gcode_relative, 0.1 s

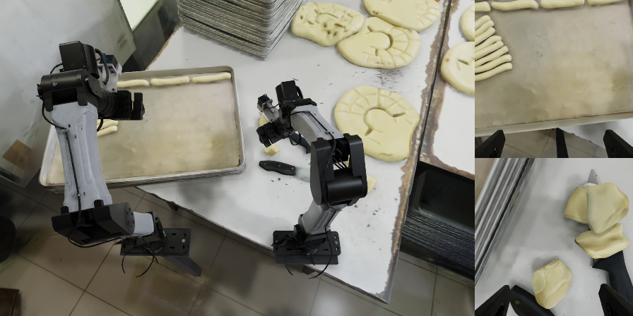R 345 -134 87, 28 23 -93, 55 -83 -4, 84. L 274 274 316, 47 0 -88, 1 -100 1, 94. Camera -174 -36 925, 46 2 -89, 1 -100 -1

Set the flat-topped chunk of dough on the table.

T1 G91 G1 X25.5 Y0.1 Z-0.2 A-2.2 B1.6 C5.5 S82.9
T2 G91 G1 X0.0 Y0.0 Z0.0 A0.0 B0.0 C0.0 S94.6
